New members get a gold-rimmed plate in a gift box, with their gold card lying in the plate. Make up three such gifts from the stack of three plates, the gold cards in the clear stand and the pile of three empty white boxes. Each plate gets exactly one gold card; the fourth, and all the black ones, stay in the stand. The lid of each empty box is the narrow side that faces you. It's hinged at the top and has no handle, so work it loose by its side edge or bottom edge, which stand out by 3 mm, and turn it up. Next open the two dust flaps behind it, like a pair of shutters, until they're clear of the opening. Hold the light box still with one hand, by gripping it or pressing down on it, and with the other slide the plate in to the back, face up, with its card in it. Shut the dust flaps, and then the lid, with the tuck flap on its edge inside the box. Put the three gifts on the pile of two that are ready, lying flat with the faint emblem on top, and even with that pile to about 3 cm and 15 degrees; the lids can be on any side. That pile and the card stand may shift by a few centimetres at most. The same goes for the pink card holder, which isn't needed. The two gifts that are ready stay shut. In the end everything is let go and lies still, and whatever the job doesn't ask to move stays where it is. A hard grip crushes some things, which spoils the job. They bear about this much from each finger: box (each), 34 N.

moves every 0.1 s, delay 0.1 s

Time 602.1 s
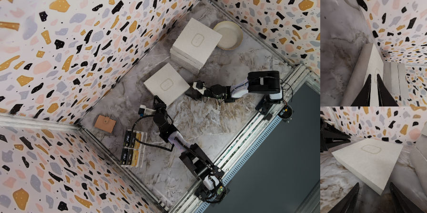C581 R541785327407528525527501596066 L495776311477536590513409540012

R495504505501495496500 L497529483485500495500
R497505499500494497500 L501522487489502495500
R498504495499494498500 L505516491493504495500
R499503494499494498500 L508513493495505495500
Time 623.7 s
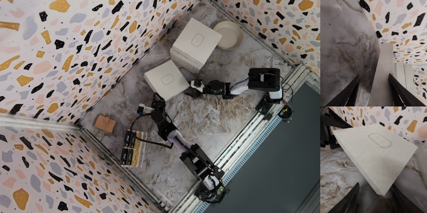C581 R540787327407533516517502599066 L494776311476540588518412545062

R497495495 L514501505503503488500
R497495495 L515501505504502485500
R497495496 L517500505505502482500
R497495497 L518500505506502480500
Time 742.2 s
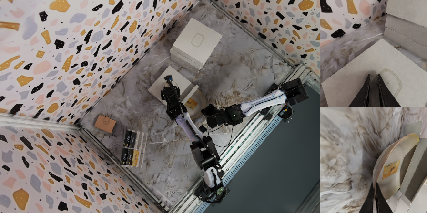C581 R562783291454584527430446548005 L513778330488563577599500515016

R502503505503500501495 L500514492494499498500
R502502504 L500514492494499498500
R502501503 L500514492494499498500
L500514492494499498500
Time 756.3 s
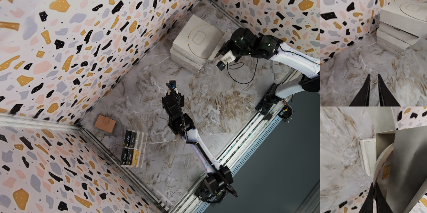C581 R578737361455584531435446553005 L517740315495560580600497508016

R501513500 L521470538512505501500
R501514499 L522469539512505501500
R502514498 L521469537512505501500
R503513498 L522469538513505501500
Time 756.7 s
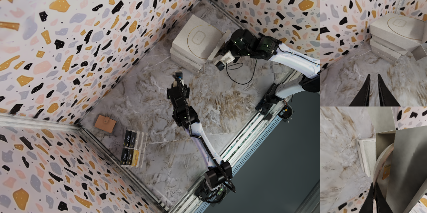C581 R577739362454583532436444553005 L524735326499553585600497502016

R503512498 L522470537512505501500
R503511497 L521470535512504501500
R504511497 L515474526510503501500
R504511497 L513476521509503501500
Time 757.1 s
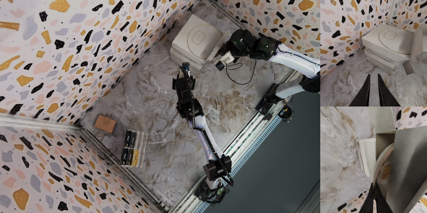C581 R577739362454583532436444552005 L531730336504547588600498497016

R504511497 L510478519509502501500
R504510497 L510478519509502501500
R503508498 L511480518508502501500
R503507498 L510481516508502501500
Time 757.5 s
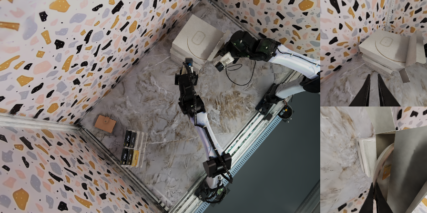C581 R577740361454582533436443552005 L534728340505544590600498495016

R503506498 L508481514508502501500
R503506498 L506482512507501501500
R504506499 L506482512507501501500
R503506499 L507481513507502501500
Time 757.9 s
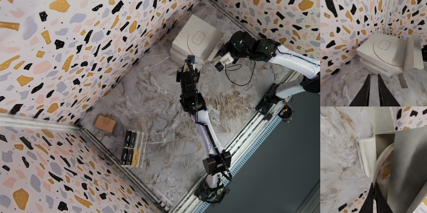C581 R577740361454582534437443553005 L535726343506542591600498494016

R503505499 L507482511507502501500
R503506499 L506484509506501501500
R503505499 L505487506505501501500
R503505499 L504487505505501501500
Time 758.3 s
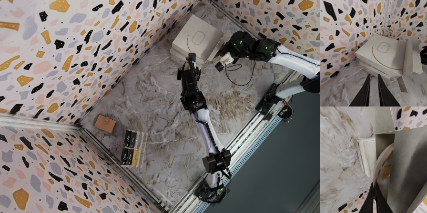C581 R577740361454582534437443553005 L536725344507540591600498493016

R503505499 L503487505505501501500
R503505499 L503487505505500501500
R503505499 L503488505505501501500
R503505499 L503491503504500500500
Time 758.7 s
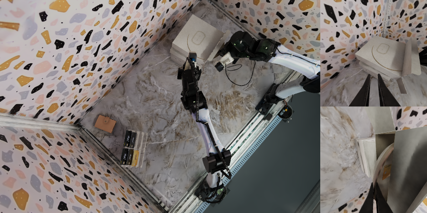C581 R577740361454582534437443553005 L537723345507538592600499493016

R503505499 L501494502
R503505498 L500497500
R503505498 L499500499
R503505499 L499501499
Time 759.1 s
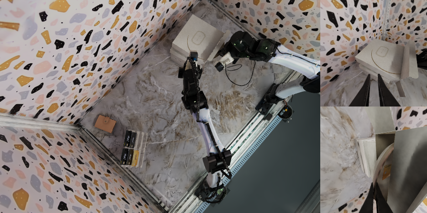C581 R577740361454582534437443553005 L537722346507536593600499493016

R503505499 L499501499
R503504499
R502504498
R502504498
R502504499
R502504499
R502504499
R502504499
R502504499
R502504499
R502504499
R502503499
R502503499
R502502499500500499514 L509503512
R503500499500500499513 L516504525
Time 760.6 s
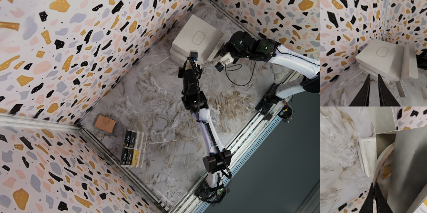C581 R577740361455583534436444552007 L537721346507536593600499493016

R502498499500500499511 L522504535
R499494500 L526513539
R498494501 L524522536497499500500
R498494500 L513520523497498500500
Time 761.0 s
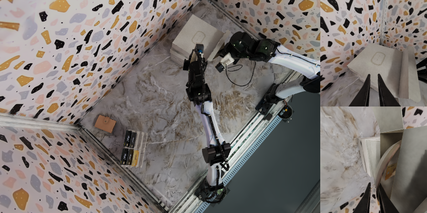C581 R578741361456584533435445553017 L546723358509534594600500490016

R498494500 L503524512497498500500
R498494500 L497525503498497500500
R498494500 L496525501
R498494500 L496523501
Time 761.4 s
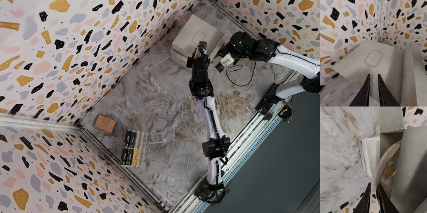C581 R579741361457584533435446553017 L549734361510538592600499490016

R499487499 L497512499
R501480498 L497519495
R504473495501500503500 L497518494497498499500
R505469494502500504500 L498519494495499499500
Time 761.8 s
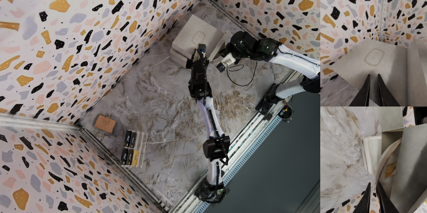C581 R581739360459585532434448554017 L548733362509531595600500491016

R507465492502499505500 L497520495493499499500
R508461492503499506500 L498520495493499499500
R509463491497500510500 L498521495492499499500
R509468490491501513500 L498520495492499499500
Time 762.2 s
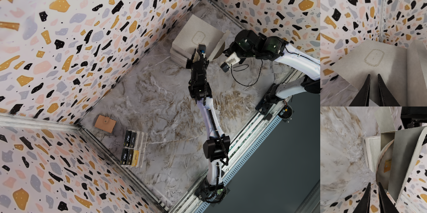C581 R584732357459586532434448554017 L548733362509530595600500491016

R506478491484502516500 L498520495493499499500
R503484494481502519500 L498520495493499499500
R498488494479502521500 L498519495493499499500
R496491491478501522500 L498519497493499499500
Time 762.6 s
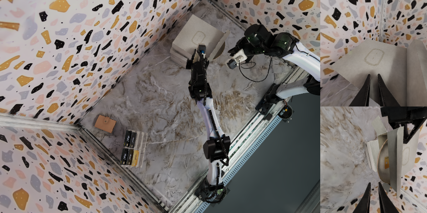C581 R588729356452585519442452566017 L548733361509531595600500491016

R493493490477500522500 L498518497494499500500
R490491492478500524500 L498517498494500500500
R489489493478500525500 L498517498494500500500
R490488493479500525500 L498517498495500500500
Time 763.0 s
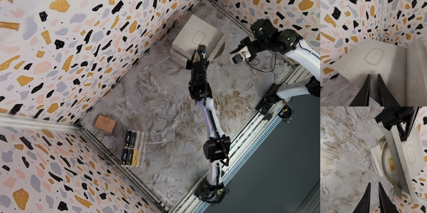C581 R590732354441581502452464580017 L548733361508531595600500491016

R489486493479500526500 L498517498495500500500
R490486494479500526500 L498517498495500500500
R490486495479500526500 L498517498495500500500
R490485496480500526500 L498517498495500500500
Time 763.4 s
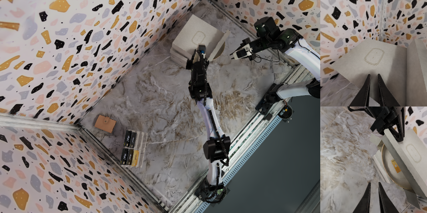C581 R591734353429569487462477590017 L548733361508531595600500491016

R490485496480500526500 L498517498495500500500
R491485497480500526500 L498517498495500500500
R492485499481500527500 L498517498495500500500
R492486500481500527500 L498516498495500500500
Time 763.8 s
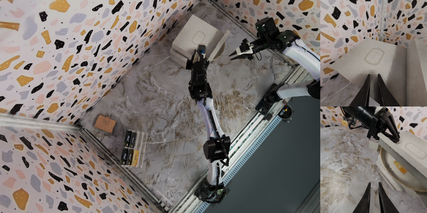C581 R590737353418553477470494595017 L548733361508531595600500491016

R492487502481500527500 L498517498495500500500
R491486504482500527500 L498517498495500500500
R491487506482500527500 L498517498495500500500
R492487507484500525500 L498517498495500500500
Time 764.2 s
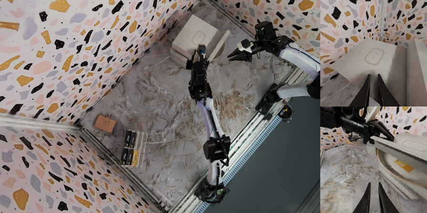C581 R588741353409532472475513596017 L548733361508531595600500491016

R494483507490498521500 L498517498495500500500
R493480508497497517500 L498516498495500500500
R492478507502497514500 L498517498495500500500
R493484505503497512500 L498517498495500500500
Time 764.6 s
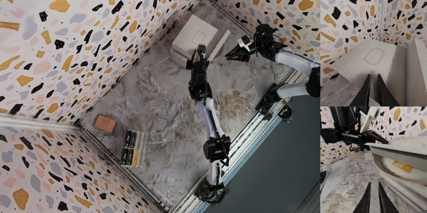C581 R586739356405516472476523594017 L548733361508531595600500491016

R494490503502497510500 L498517498495500500500
R494492503502497508500 L498516498495500500500
R495492502503497508500 L498517498495500500500
R497491499504497507500 L498517498495500500500
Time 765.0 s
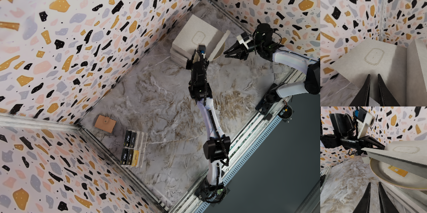C581 R584739359405512473476525594017 L548733361508531595600500491016

R499491496505496506500 L498517498495500500500
R500493494505496506500 L498517498495500500500
R500494494505496505500 L498516498495500500500
R500494494506496505500 L498516498495500500500
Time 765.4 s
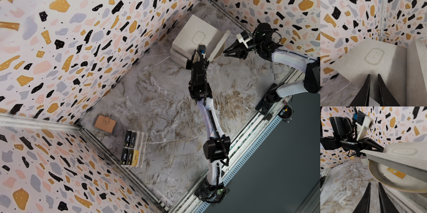C581 R583738359404510472475525594017 L548733361508531595600500491016

R500495496505497504500 L498516498495500500500
R501497497504498503500 L498517498495500500500
R501498499503499502500 L498517498495500500500
L498517498495500500500
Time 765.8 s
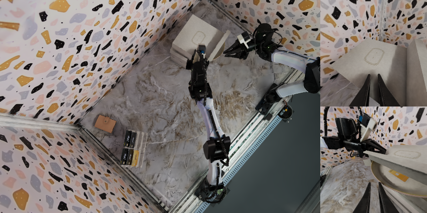C581 R584737358405508470472521594017 L548733361508531595600500491016

L498516498495500500500
L498517498495500500500
L498517498495500500500
L498517498495500500500
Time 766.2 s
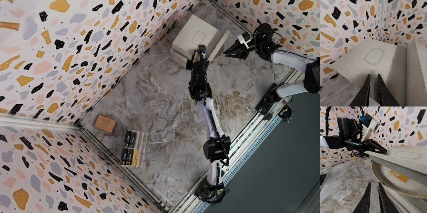C581 R584737357405508469472520594017 L548733361508531595600500491016

R494500503502504500500 L498517498495500500500
R489501505504507499500 L498517498495500500500
R483501507506510499500 L498516498495500500500
R481502510506512498500 L498517498495500500500
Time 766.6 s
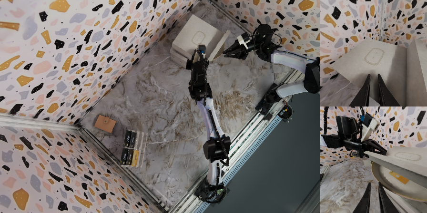C581 R581737357405509472473517595017 L548733361508532595600500491016

R481501513506514498500 L498517498495500500500
R482502515506515498500 L498516498495500500500
R482501516506516498500 L498517498495500500500
R483500516506516499500 L498516498495500500500
